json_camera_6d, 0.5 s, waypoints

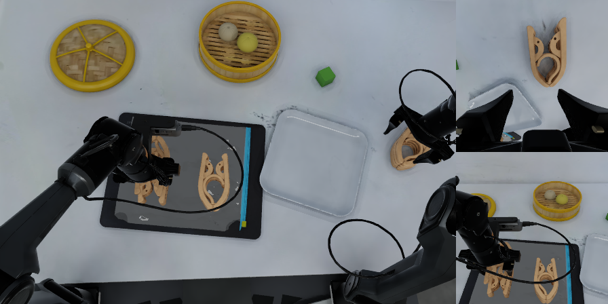R 401 -18 904, -19 35 92, 68 72 -14, 84. L -160 52 822, 5 32 94, -100 -5 7, 63. Camera 901, 5 -35 -94
{"right": {"position": [0.401, -0.018, 0.904], "rotation": [0.711, -0.596, 0.372, 0.677, 0.723, -0.136], "gripper": 0.084}, "left": {"position": [-0.160, 0.052, 0.822], "rotation": [-0.069, 0.945, -0.321, -0.996, -0.049, 0.070], "gripper": 0.063}}

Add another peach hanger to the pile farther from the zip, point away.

{"right": {"position": [0.444, -0.024, 0.914], "rotation": [0.640, -0.700, 0.317, 0.766, 0.616, -0.184], "gripper": 0.086}, "left": {"position": [-0.164, 0.058, 0.838], "rotation": [-0.011, 0.936, -0.353, -0.999, -0.026, -0.039], "gripper": 0.057}}
